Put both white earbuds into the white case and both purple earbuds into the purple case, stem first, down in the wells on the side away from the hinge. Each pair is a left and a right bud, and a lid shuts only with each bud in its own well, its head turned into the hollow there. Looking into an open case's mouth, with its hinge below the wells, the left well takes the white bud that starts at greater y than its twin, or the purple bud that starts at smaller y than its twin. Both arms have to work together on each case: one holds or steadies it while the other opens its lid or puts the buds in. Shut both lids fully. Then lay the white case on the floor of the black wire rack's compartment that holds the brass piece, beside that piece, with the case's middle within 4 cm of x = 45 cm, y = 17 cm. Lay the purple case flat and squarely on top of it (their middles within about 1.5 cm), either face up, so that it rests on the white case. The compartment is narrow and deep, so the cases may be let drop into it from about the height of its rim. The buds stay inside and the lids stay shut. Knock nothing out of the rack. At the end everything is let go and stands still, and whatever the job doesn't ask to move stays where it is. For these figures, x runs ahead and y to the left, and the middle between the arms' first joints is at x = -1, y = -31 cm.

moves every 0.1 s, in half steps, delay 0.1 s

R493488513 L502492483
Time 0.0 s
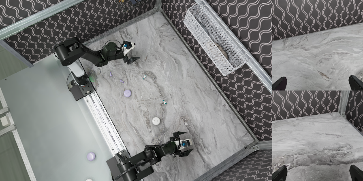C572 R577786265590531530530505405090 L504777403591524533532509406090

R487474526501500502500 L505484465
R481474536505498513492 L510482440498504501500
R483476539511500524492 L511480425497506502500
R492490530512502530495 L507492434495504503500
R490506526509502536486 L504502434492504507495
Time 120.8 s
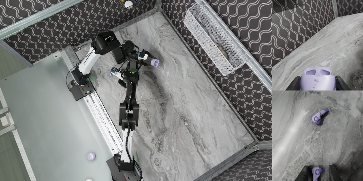C572 R477809368455586525551502586026 L531789389593505463463529412049

R500500500500500500491
R500500500500500500491
R500500500500500500491
R500500500500500500492
R498486492500500500493
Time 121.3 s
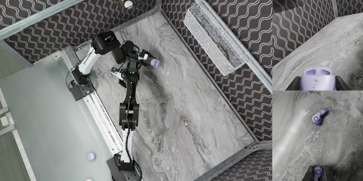C572 R477809368455586525551502586015 L531789389593505463463529412049

R496472484500498500495
R490462457499484498495
R487454432498470497506
R482452414497456495500
R481452412500448496500
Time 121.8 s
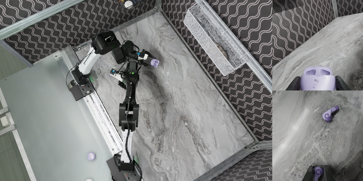C572 R476807361455587518543503590015 L531789389593505463463529412049

R481458412501444497500
R479466409498442501500
R478472407497440504500
R477476405499440507500
R476478401499442510500
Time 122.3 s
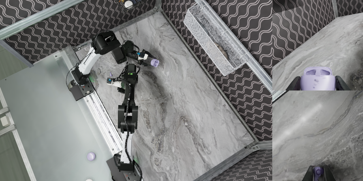C572 R473806349454589503511502599015 L531789389593505463463529412049

R477478405500448512500
R478476420500456512500
R481480433501468511500
R481482442501478511500
R483484450500486509500
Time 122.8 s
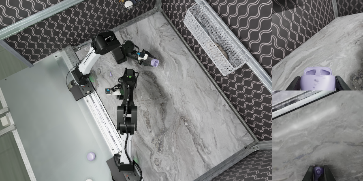C572 R470808337452587490488504599015 L531789389593505463463529412049

R486482462502490508500
R486480471504492507500
R489482472502494508500
R490486474501496506500
R491492475499496507500
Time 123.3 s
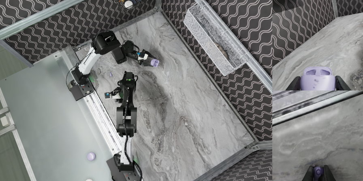C572 R469809333451587491484502599015 L531789389593505463463529412049

R491498475498498505500
R491498475496498505500
R493498474496498505500
R495498475495498503500
R495498475495496503500
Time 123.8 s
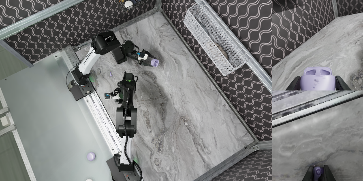C572 R468809333450586492484500599015 L531789389593505463463529412049

R495498475495498503500
R495498475495498503500
R496498477494498501500
R497498483
R499498487
